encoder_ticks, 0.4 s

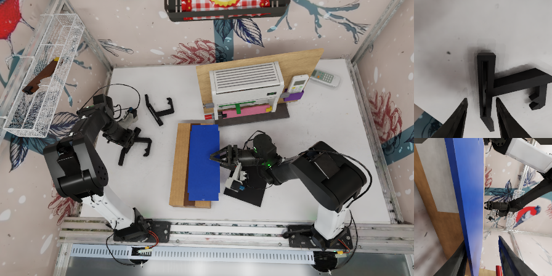R joints 37 114 36 64 -52 -101, 244 48 86, -1 99 -14, 0 14 99, 47. L joints 18 111 75 -52 0 41, 339 413 26, 4 1 -100, -39 -92 -3, 46. Camera 0 5 853, 39 8 -92, 3 -100 -8
2469,3342,2455,2779,1451,895,47,2250,3309,2902,1452,2053,2511,46

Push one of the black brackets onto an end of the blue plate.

2470,3346,2462,2767,1451,895,46,2250,3320,2891,1454,2056,2511,46
